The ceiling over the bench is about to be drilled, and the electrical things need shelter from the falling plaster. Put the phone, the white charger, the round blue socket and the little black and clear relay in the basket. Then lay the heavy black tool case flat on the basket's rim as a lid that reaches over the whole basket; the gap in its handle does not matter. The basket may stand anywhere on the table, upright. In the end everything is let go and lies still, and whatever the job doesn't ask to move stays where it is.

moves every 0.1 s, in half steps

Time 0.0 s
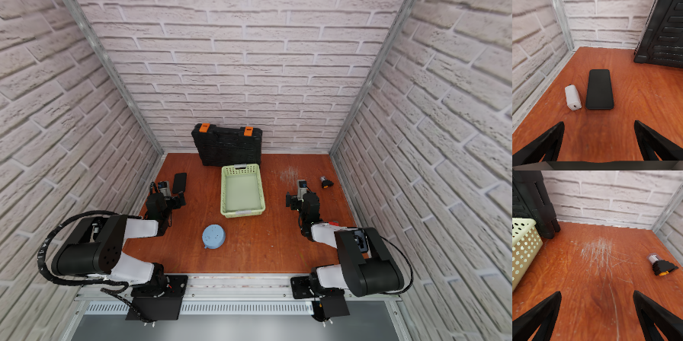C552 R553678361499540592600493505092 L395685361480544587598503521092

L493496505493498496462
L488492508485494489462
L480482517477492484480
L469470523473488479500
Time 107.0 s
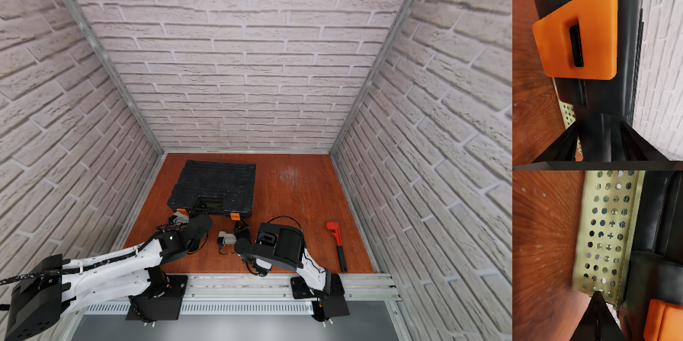C552 R482689329469517594486402513000 L444668333495546589509412546055

R552480466490504505500 L499488456494526500500
R552486475487506502500 L501486466494524503500
R553500477486504495500 L500508467485522511500
R557504476485504492500 L501524463480526517500
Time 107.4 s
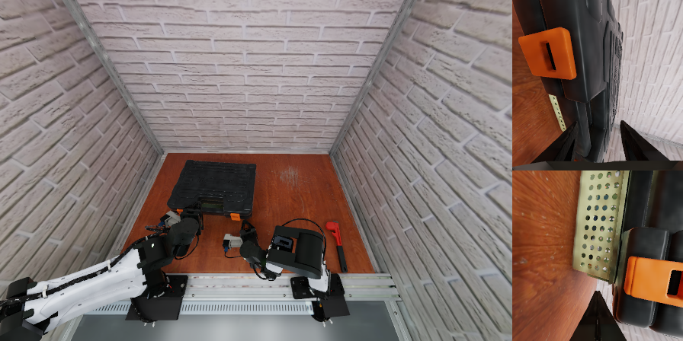C552 R489685325470521593489402518000 L443658330504539592506408539055

R548502479487504494500 L502534462475526518500
R540508482488502492500 L504540463474526517500
R537512482488502492500 L507546466473526518500
R533510484491500492500 L507548468473526518500
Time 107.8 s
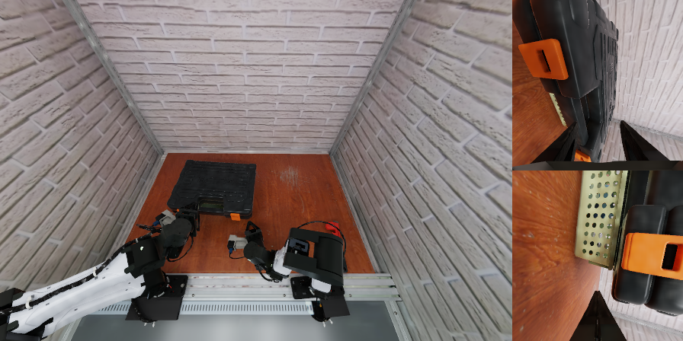C552 R494684324471525592488403522000 L442654327508540591509408539055

R529510486491500492500 L508546470474524517500
R526508486493500493500 L508546470475522515500
R525506485491500495500 L507544471475522515500
R523508486491500495500 L506546473475520515500
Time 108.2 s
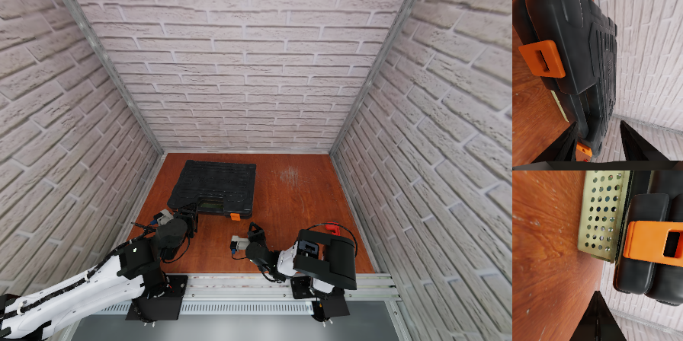C552 R497684322472528592487404526000 L442652325513541590513409540055

R519508488494498495500 L507548477477518514500
R514510491495498493500 L507552480477516514500
R512512492497498494500 L507556480477514514500
R510508492 L506556481478514512500
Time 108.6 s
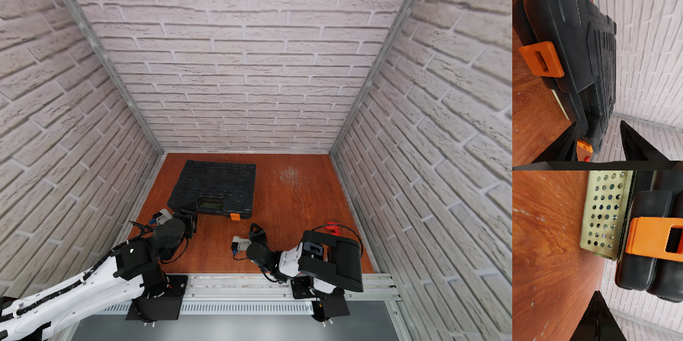C552 R498685322472530591486405527000 L442652325514542590515410540055

R508506494 L508554483479512511500
R508504494 L506548484481512510500
R504502496 L505542486485508508500
R503500497 L502532489489506506500
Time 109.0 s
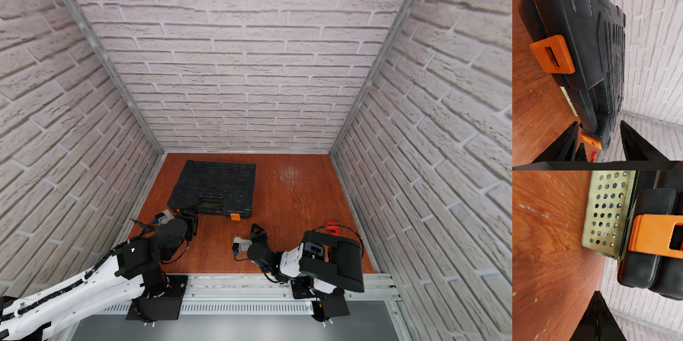C552 R499685321472531591485405528000 L443656323516549586520413545055

L501522493494502503500
L500514497
L500506500
hold
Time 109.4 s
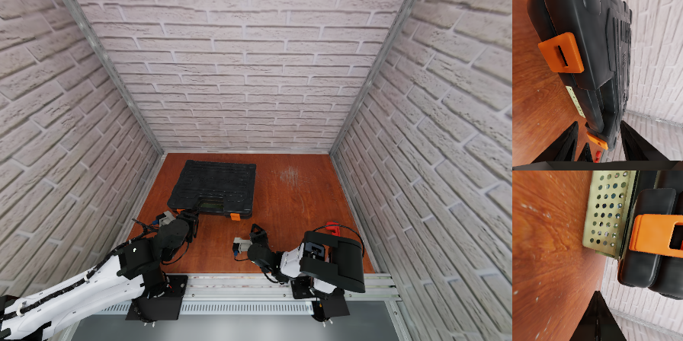C552 R499685321472531591485405528000 L443659323516551584522415547055

hold
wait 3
L501496501
L501496501
L499496501
